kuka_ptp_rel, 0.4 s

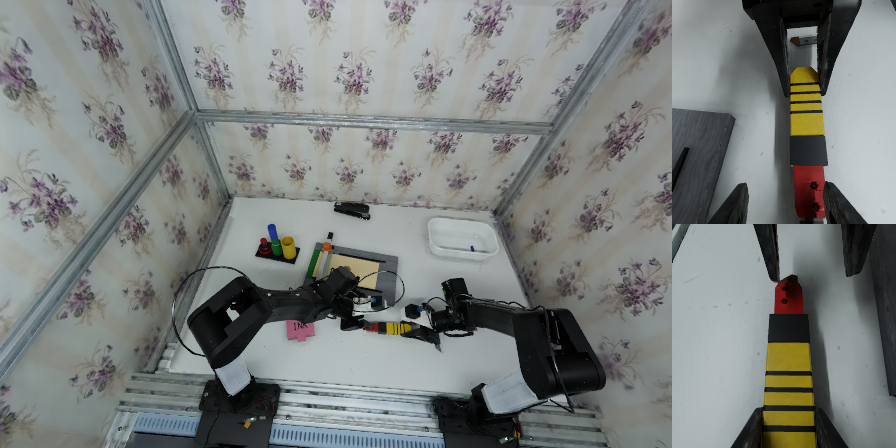R joints 9 91 32 -20 -51 -75, 210 -136 34, -1 78 -63, 100 1 0, 30. L joints -44 97 44 5 30 35, 224 -29 65, 6 -76 -64, -100 -1 -8, 50. Camera -127 58 889, 65 4 -76, 7 -100 1

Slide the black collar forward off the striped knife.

R: GRIP(23.4)
L: PTP_REL {A1 -0.29, A2 0.09, A3 0.27, A4 -1.29, A5 0.21, A6 -1.51}
L: GRIP(50.0)
